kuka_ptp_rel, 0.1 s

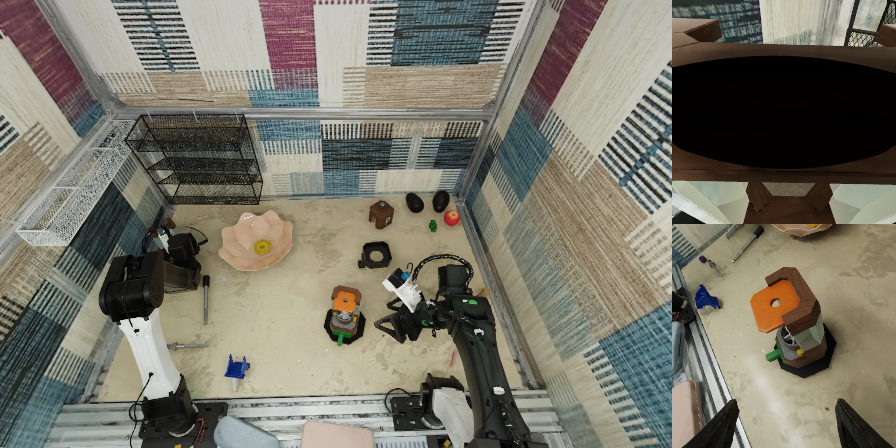R joints -6 52 43 -62 -50 -42, 181 -194 167, 28 74 -61, 76 -56 -33, 70. L joints 8 123 56 49 -31 -9, 502 471 56, 72 64 -28, 66 -75 -2, 76. Camera -132 -73 893, 64 -1 -77, -3 -100 -1

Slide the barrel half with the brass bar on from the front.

L: GRIP(65.2)
